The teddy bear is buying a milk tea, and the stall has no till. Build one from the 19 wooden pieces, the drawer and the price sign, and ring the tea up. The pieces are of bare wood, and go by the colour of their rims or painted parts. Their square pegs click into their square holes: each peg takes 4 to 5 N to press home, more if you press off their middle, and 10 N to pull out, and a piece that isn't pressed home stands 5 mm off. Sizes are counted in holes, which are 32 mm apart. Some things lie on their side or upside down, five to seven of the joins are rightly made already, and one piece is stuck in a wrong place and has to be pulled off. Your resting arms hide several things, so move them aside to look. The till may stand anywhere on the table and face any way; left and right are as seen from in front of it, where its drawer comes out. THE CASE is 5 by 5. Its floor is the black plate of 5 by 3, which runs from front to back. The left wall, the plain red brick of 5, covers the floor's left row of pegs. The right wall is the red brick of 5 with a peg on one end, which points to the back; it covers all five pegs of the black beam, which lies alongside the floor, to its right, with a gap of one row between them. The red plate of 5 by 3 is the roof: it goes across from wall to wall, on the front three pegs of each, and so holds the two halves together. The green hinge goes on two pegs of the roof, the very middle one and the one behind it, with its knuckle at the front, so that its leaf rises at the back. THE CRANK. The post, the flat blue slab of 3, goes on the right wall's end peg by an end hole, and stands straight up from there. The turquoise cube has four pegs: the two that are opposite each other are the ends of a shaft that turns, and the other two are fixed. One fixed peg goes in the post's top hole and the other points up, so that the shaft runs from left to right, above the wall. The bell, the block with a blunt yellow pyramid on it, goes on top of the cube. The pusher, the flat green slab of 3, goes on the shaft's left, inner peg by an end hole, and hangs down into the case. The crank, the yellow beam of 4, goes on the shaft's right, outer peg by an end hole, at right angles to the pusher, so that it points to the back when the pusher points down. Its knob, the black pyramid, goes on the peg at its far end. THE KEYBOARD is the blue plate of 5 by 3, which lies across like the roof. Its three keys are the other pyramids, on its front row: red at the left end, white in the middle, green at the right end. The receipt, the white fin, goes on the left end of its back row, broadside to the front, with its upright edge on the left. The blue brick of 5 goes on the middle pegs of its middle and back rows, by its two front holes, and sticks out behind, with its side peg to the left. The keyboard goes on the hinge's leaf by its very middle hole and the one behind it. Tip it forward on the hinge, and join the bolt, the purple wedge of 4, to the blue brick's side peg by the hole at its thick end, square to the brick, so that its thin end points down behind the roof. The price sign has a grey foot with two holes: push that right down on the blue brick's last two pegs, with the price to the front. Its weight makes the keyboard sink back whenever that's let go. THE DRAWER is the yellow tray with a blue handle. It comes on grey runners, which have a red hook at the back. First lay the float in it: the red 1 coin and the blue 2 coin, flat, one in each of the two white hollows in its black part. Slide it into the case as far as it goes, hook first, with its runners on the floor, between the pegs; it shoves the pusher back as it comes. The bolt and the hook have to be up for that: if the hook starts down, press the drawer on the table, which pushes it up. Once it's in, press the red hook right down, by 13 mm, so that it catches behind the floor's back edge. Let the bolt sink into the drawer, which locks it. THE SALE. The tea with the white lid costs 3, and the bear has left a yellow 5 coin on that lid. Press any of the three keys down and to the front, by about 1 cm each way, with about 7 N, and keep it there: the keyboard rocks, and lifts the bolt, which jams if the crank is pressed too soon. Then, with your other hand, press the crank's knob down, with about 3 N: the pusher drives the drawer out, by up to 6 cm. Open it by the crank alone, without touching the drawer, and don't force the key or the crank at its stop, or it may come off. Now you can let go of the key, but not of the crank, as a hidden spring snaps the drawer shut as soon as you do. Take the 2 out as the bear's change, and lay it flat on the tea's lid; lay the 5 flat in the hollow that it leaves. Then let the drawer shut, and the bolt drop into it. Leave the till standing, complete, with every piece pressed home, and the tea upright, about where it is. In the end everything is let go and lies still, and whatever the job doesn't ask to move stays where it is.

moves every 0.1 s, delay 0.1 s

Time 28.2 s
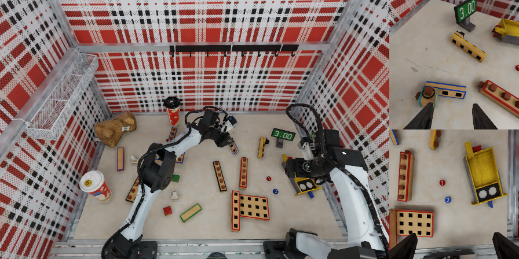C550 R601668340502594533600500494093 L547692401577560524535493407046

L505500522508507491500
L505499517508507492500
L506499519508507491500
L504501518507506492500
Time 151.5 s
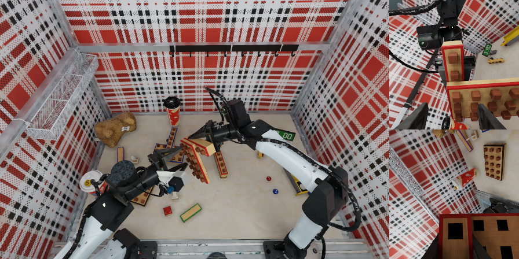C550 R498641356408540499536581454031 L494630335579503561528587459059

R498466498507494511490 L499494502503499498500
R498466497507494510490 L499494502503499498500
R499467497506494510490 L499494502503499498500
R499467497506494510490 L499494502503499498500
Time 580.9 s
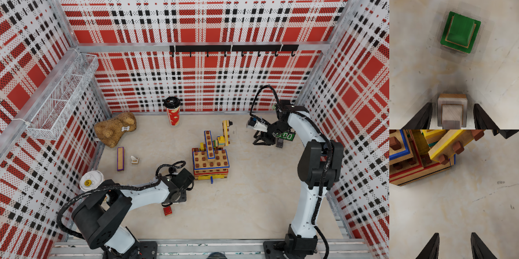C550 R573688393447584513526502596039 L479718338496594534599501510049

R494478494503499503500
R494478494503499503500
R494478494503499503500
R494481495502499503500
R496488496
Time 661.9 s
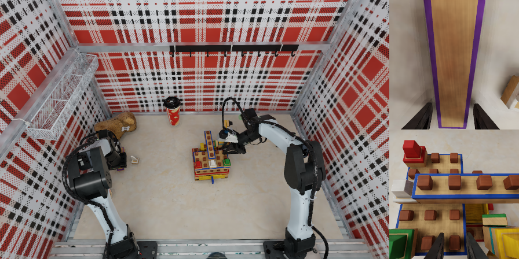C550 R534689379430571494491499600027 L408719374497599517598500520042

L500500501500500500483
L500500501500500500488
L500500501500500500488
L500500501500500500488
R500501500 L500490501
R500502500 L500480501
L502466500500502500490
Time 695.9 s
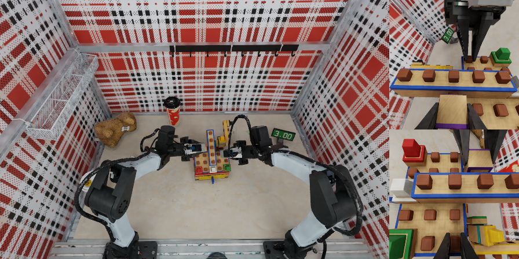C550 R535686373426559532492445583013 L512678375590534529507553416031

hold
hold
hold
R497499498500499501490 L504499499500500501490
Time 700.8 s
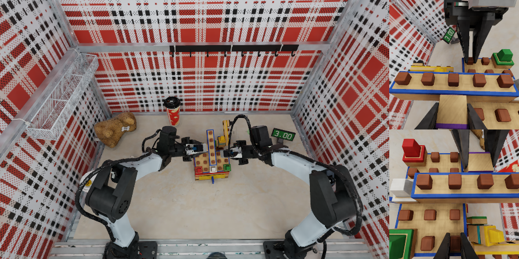C550 R535686374426559532492445583013 L514678375589533531508554416031

R502501501500501500490 L497503501499499501490
R504501502 L495503503499498501490
R504502502500502499490 L495503504
R505502503 L495504503
R506502503 L493504504499497501490
R506502503 L493504504499497501490
R505502503 L493504504499497501490
R505502503 L493504504499497501490
R505502503 L493504504499497501490
R505502503 L493504504499497501490
R505502503 L493504504499497501490
R505502503 L494504504499497501490
R505502503 L494504503499497501490
R505502503 L494504503
R505502503 L494504503
R505502503 L494504503
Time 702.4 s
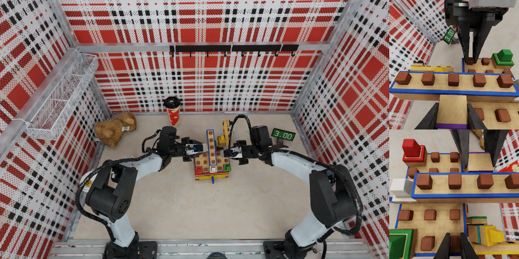C550 R535686374426559532492445583013 L514678375589533531509554416031

R505502503 L494504503
R505502503 L494504503
R505502503 L494503502
R504502503 L494504502
R500500500500501500490 L495504502499498502514
R496498498500499501490 L495503502499498502514
R496499498 L492496496499500501510
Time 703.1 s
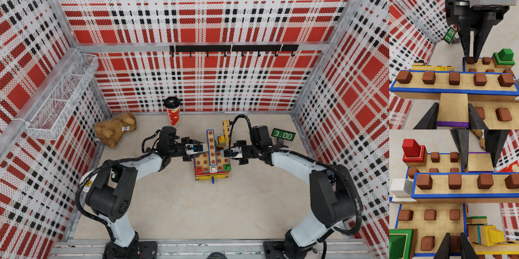C550 R535686374426559532492445583013 L513678377589533533510554417038

R496499498 L496487485500505499500
R497499498 L483482484500503501500
R498499499 L471477484500501503500
R498499499 L480477484501503502500
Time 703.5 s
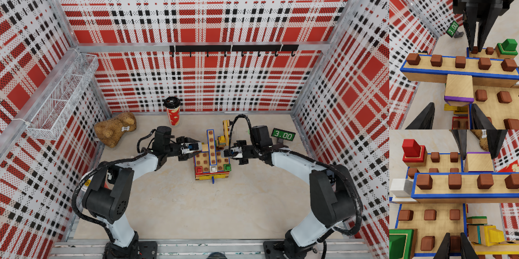C550 R536686374426559532492445583013 L506678378586535536513553416044

R498499499 L484487491499503505500
R498499499 L486500499496502508500
R498499499 L484504505495501510500
R499499500500500500490 L478507512495498512500
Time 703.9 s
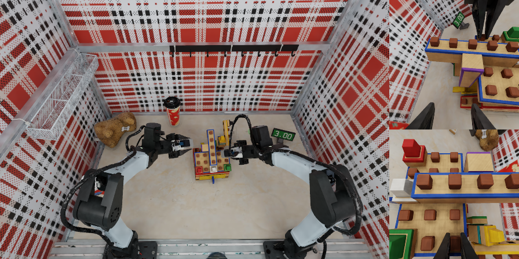C550 R536686374426559532492445583013 L495674381581541542516554417044

L477513512494498514500
R499500500 L479516509492498514500
L477517508492499514500
R499501499499500500490 L476517506491499514500
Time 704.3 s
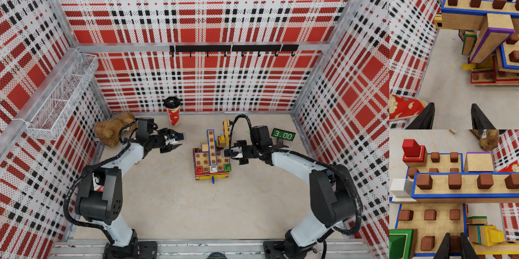C550 R536686374426559532492445583013 L483678388570554547516552416044

R499501499498500500490 L477516505492500513500
R499501500496500499490 L476516502490501514500
R499502501494500499490 L475516500490502514500
R499502501494500499490 L477514499490502513500
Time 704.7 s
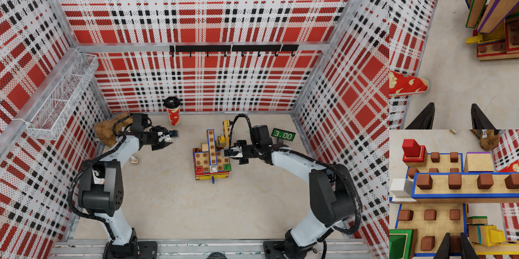C550 R536686374426560530492448585013 L471683394558566547515548414044

R499502501493500499490 L476516495488503514500
R499502501491500499490 L475517492487503514500
R499502501491500499490 L477515491487504512500
R499503501490500499490 L475515487486505512500
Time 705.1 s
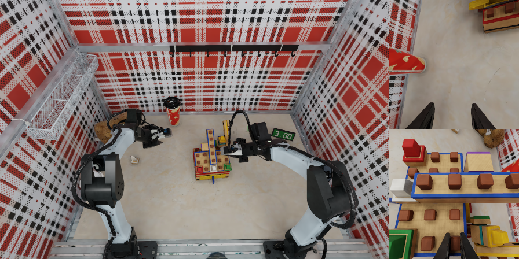C550 R536686375426563525491455589013 L458689396545578543512542410044

R499503502490500499490 L474515485485505512500
R498503501490500499490 L477513483485506511500
R498503501490500499490 L476512480484507511500
R498503501490501499490 L476512477483508510500
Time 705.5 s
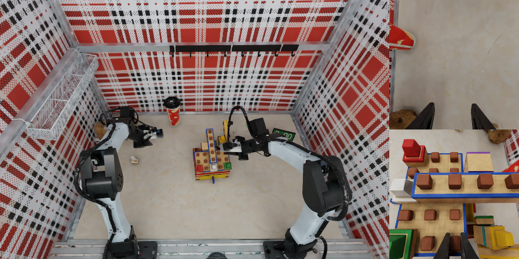C550 R536687376427566519491462592013 L447693396534587536510535407044

R499503501491501500490 L479511476483508509500
R499503500492501500490 L478511473482508508500
R498503500492501500490 L478511469480509508500
R498503500492500500490 L481509470481509506500
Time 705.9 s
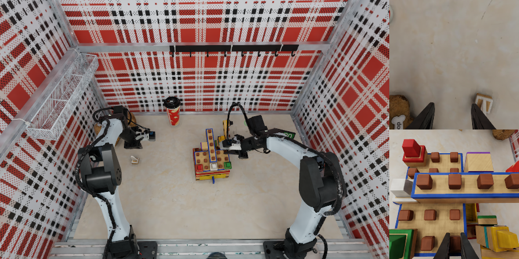C550 R535687377427567514490469595013 L434697393524594524505524403044

R499502500493501500490 L485509470482509505500
R499502499495501500490 L491509471483509503500
R499502498496500500490 L497507473485509501500
R499501499496500500490 L500506477486509500500
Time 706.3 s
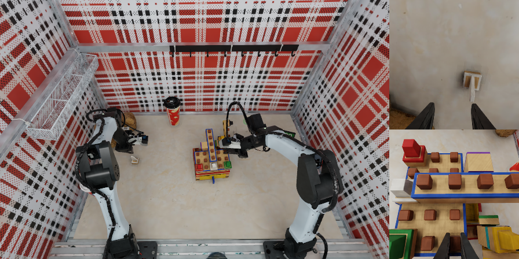C550 R535688377428568511490474596013 L424701388516598511502511401044

R499501498496501500490 L505503480488508499500
R499501498 L510503484491507497500
R499501498 L514504486493506496500
R499501498 L516505488494506496500
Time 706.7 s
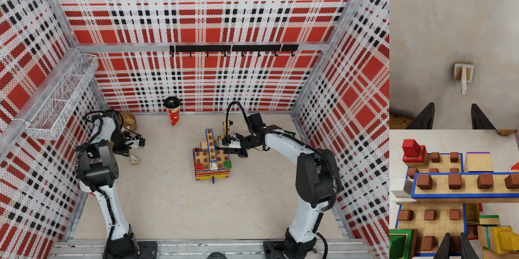C550 R535688377428569510490475596013 L420703386513599505499505400044

R499501498 L517508488494505495500
R499501498 L517510488494505495500
R499501498 L518511489494505495500
R499501498 L517508490495505495500
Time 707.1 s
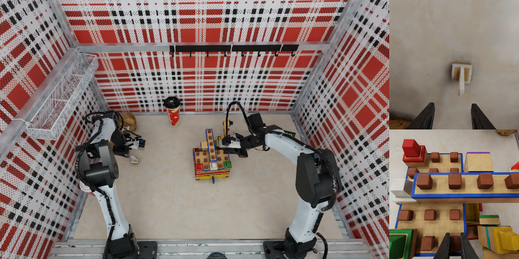C550 R535688377428569510490476596013 L420705385513599504499504400044

R499501498 L517505491495505495500
R499501498 L517503491495505495500
R499501498 L517502491495505495500
R498501498 L517502490495505495500
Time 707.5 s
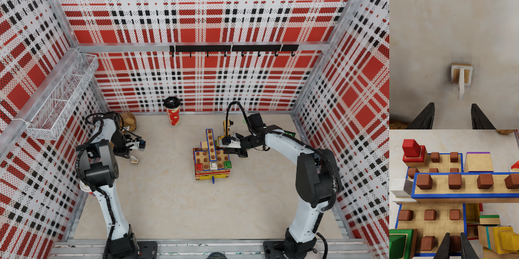C550 R536688377428569510491476597013 L420706385513599504498504400044

R499501498 L517502490495504495500
R499501498 L517501490495504495500
R499501498 L517501490495504495500
R498501498 L517501490495504495500
R499501498 L517501490495503495500
R499501498 L517501490495503495500
R499501498 L517501490495503495500
R499501498 L516501490495503495500
R499501498 L516501490495503495500
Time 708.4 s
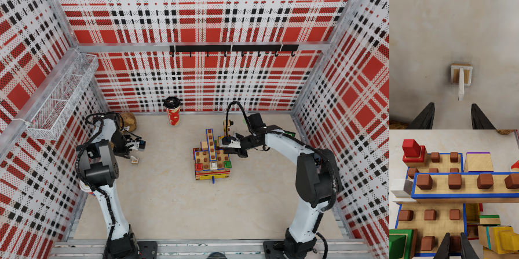C550 R536688377428569510492476597013 L420706385513599503497504400044

R498501498 L514501491495503496500
R499501498 L514501492496503496500
R499501498 L513501493496503496500
R499501498 L513500493497503496500
